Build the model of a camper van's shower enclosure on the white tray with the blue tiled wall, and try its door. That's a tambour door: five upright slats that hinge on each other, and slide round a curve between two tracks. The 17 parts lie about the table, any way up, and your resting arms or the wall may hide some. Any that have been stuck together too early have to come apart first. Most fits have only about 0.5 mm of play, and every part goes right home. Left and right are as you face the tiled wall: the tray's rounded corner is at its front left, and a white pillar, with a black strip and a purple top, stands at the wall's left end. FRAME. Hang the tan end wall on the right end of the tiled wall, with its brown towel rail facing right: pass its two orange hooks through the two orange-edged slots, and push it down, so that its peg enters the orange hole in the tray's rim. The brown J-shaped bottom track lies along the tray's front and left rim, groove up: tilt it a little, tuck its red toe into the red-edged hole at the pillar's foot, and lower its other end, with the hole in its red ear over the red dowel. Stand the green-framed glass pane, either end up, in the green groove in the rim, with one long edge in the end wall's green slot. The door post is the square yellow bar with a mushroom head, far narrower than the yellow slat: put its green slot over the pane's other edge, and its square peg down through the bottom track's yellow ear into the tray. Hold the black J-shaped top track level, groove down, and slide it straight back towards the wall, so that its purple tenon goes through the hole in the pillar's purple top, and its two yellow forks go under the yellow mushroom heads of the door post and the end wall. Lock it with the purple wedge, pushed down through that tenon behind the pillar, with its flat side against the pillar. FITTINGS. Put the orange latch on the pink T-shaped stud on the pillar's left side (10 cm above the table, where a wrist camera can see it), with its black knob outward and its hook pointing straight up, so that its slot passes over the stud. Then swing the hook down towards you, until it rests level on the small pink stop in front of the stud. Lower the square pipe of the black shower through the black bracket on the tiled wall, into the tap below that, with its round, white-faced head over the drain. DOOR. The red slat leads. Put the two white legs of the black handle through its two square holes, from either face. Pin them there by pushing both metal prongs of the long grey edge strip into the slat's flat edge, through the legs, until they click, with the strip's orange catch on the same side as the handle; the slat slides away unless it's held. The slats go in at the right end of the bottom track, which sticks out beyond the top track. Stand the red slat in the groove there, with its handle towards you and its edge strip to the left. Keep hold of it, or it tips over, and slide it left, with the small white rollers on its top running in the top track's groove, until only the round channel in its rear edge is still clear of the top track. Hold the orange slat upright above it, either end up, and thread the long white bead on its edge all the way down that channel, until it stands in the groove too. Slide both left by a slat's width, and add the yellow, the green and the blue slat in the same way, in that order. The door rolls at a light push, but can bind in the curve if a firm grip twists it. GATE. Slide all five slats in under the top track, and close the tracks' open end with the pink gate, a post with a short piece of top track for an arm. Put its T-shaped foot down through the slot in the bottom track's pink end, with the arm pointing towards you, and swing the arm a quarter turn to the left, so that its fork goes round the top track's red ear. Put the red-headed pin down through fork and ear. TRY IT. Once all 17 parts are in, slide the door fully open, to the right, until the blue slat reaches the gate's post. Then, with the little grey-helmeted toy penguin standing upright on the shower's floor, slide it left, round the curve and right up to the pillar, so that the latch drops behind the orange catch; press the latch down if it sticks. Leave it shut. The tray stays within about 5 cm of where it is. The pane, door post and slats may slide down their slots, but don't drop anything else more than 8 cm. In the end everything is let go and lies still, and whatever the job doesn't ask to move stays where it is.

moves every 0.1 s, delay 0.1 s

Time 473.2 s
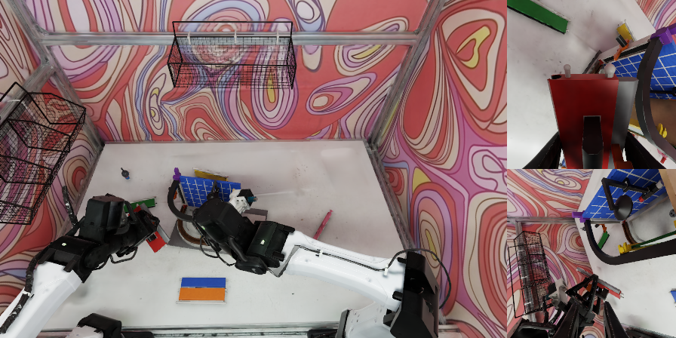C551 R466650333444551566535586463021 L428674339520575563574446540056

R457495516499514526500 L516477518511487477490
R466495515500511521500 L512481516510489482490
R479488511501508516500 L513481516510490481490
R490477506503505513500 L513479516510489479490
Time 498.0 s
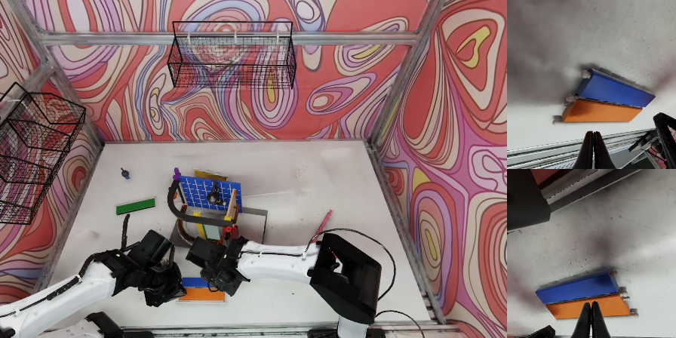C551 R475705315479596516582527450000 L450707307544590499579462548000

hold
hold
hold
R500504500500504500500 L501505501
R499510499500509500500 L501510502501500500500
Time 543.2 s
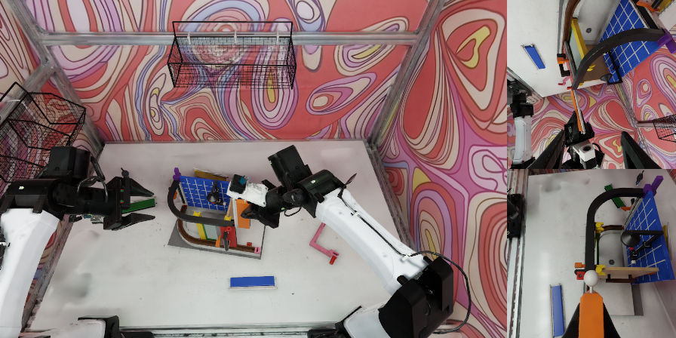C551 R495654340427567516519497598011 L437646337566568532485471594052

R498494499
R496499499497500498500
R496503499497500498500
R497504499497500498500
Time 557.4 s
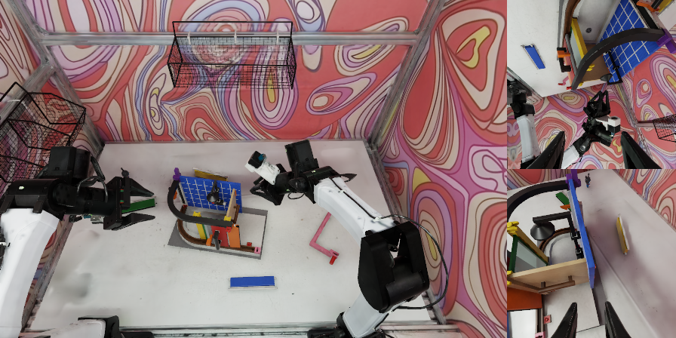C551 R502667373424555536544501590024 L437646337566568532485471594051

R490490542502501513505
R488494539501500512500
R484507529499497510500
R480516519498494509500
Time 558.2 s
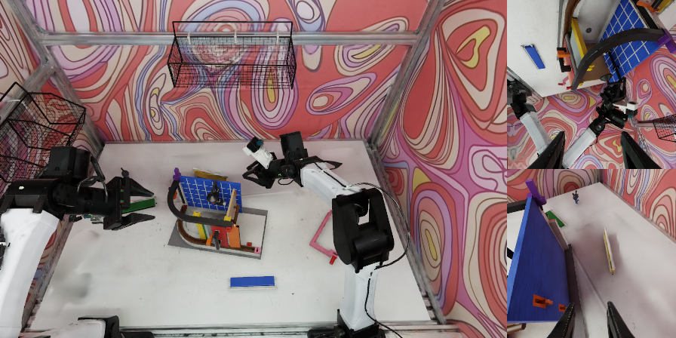C551 R495681390417548530540513591028 L437646337566568532485471594051

R478529510502493504500
R480529514504493503500
R483529514505494503500
R484528520507495502500
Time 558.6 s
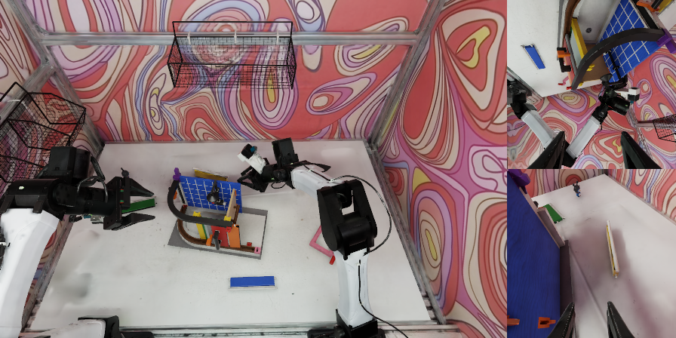C551 R491691394416547527537514592028 L437646337566568532485471594051

R484524523508496501500
R484520525509496500500
R487513517508496500500
R486509514507498499500
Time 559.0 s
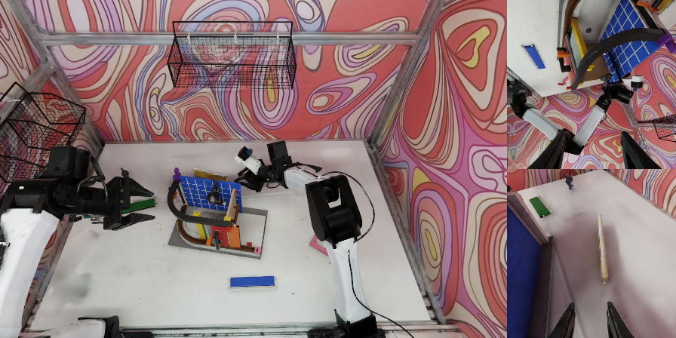C551 R487699401416546527535510593028 L437646337566568532485471594051

R485507512507499498500
R484506513506499498500
R485508511505499498500
R489509509504500497500
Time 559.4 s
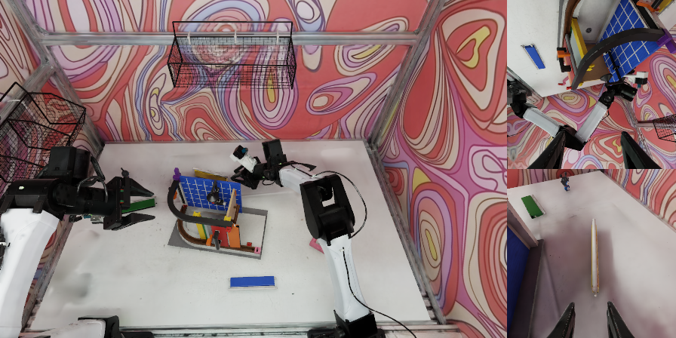C551 R483699405416545529535505594028 L437646337566568532485471594051

R491510506503500497500
R492510505502500497500
R491510505502500497500
R491511505502500497500
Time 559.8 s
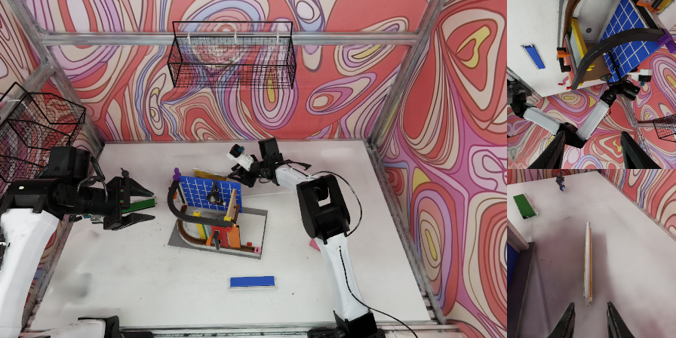C551 R481700408417546531536502593028 L437646337566568532485471594051

R493511502
R495511499
R497509498
R497508498
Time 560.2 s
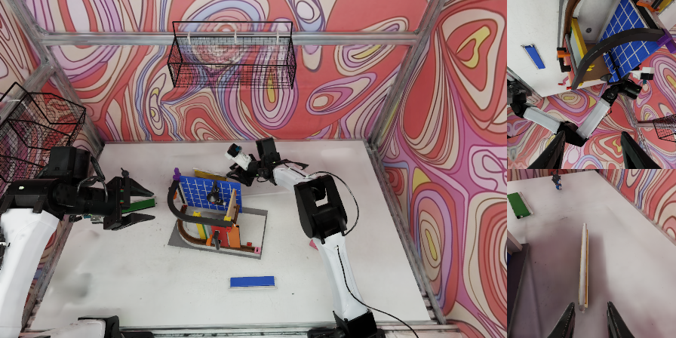C551 R480701409417546532537500593028 L437646337566568532485471594051

R497508498
R497509497
R498508497
R498506497
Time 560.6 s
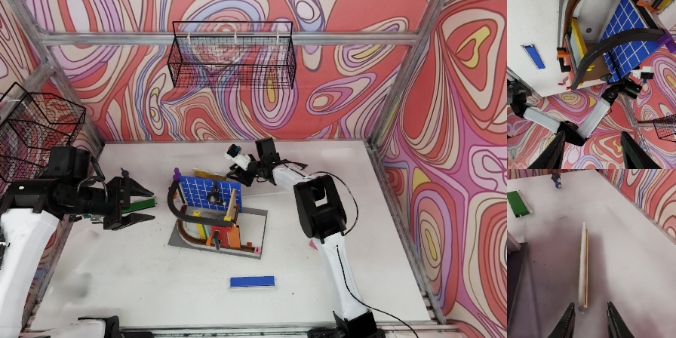C551 R480702409418547532536500593028 L437646337566568532485471594051

R499503498
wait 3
R494506499
R489510499
R485512499
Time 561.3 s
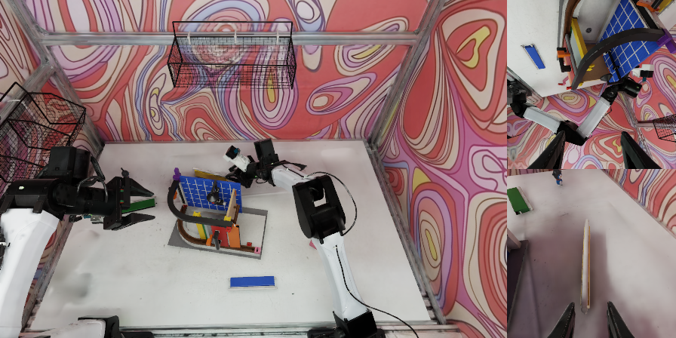C551 R478705407418549531535500594028 L437646337566568532485471594051

R487508501
R489502505
R492496509502501502500
R492495511503501503500
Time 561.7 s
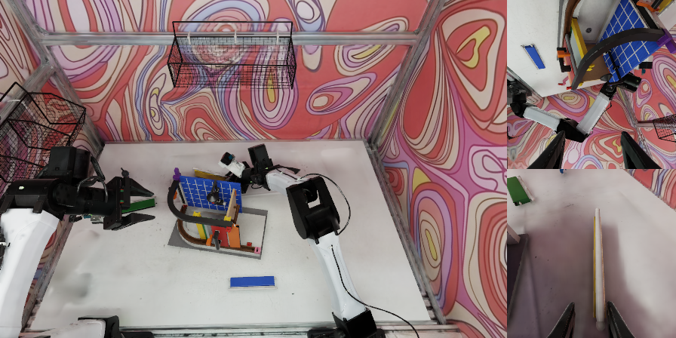C551 R475709407418550529534501594028 L437646337566568532485471594051

R492497509502501502500
R493499505
R492499505
R492499505
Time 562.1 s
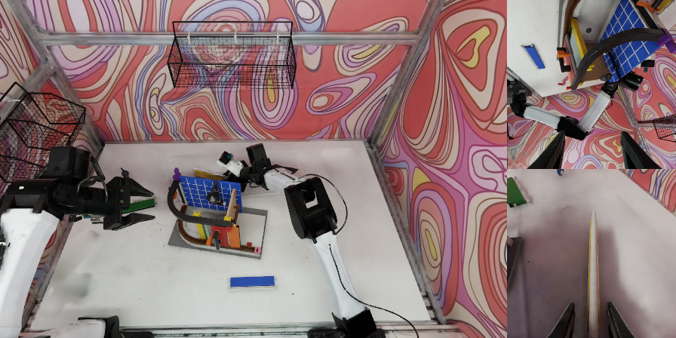C551 R473710408418549529534500594028 L437646337566568532485471594051

R494497505
R497497504
R498495504
R499495505
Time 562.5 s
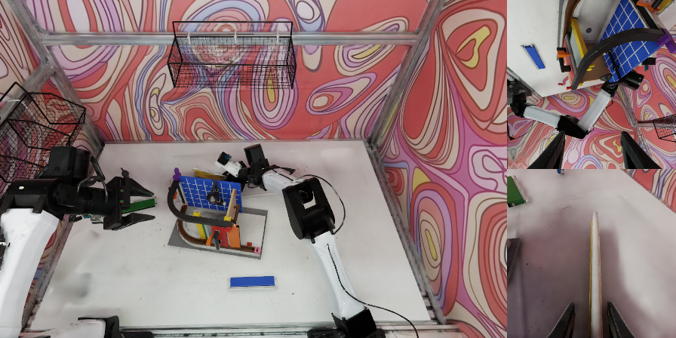C551 R472711408418549529534500594028 L437646337566568532485471594051

R499495505
R499495504
R499496503
R500498502
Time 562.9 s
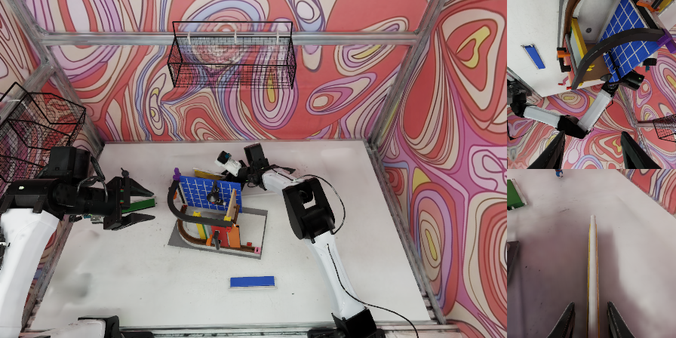C551 R472710409418548530535500594028 L437646337566568532485471594051

hold
hold
hold
R500500500500500500472
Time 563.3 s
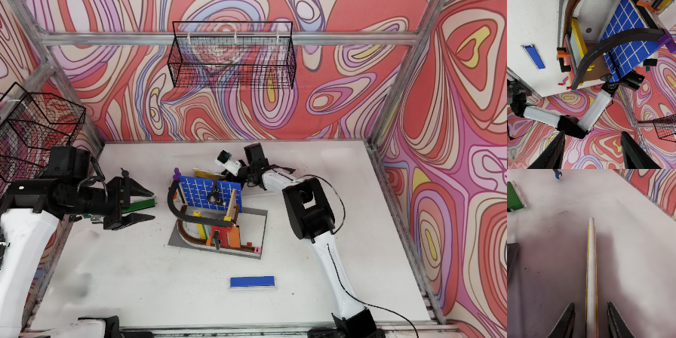C551 R472709409418548531535500594028 L437646337566568532485471594051

R500500500500500500472
R500500500500500500489
R500500500500500500490
R500500500500500500490
R500500500500500500490
R500494500
R500487500
R500477500
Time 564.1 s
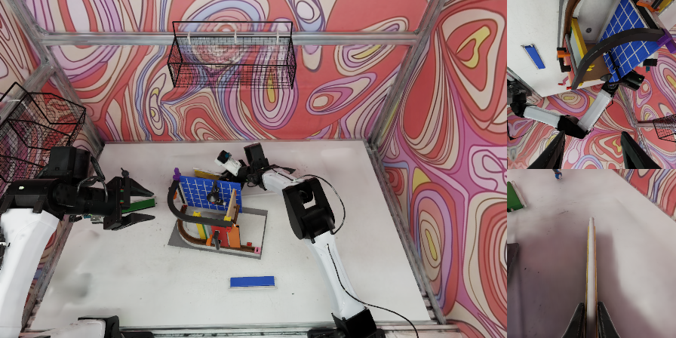C551 R472709409418548531535500594011 L437646337566568532485471594051

R500467499
R500469498
R500471498
R500473498
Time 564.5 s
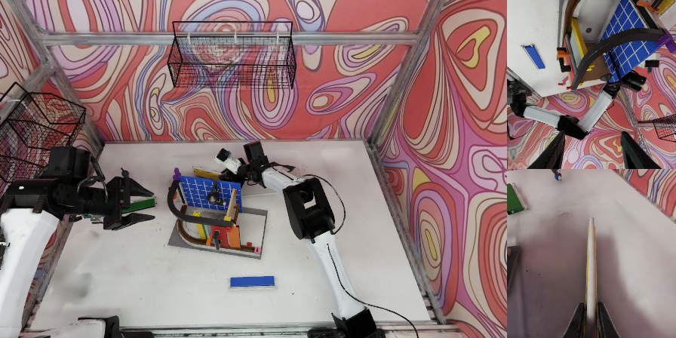C551 R472708409418550530535502594011 L437646337566568532485471594051

R500472499
R499470500503500502490
R499470500503500502490
R499471501504500502490
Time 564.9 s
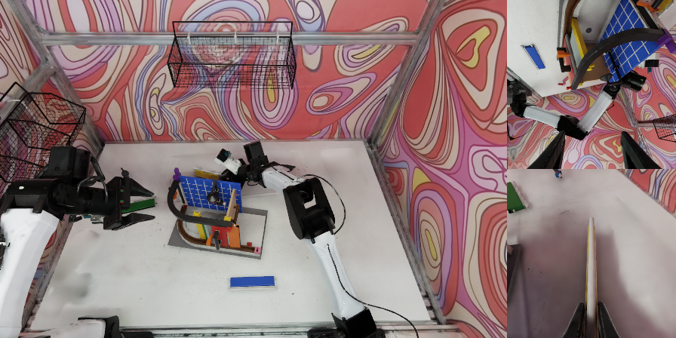C551 R472707409419550530535502593011 L437646337566568532485471594051

R499478501503500502490
R499490500
R500503499
R500509498
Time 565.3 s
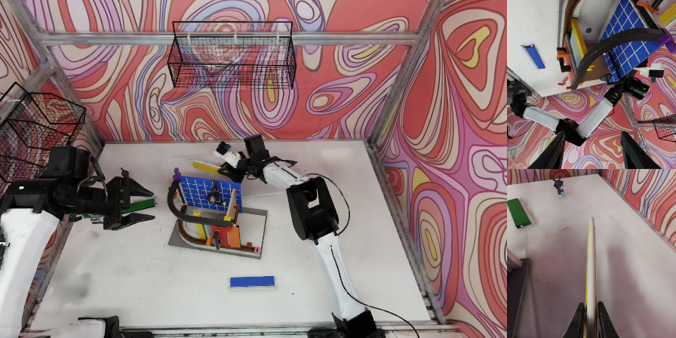C551 R472699409418547532536499593011 L437646337566568532485471594051

R500509498
R500509498
R500509498
R500509498
R500509498
R500508498
R500507499
R500506500
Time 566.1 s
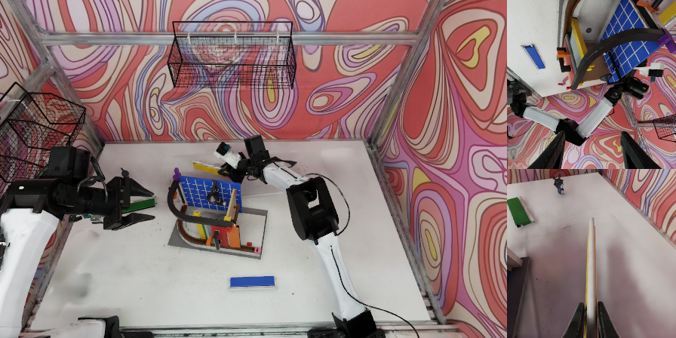C551 R472700409418547531536500593011 L437646337566568532485471594051

R499505500
R500505500
R500505500
R500504500
R500503500
hold
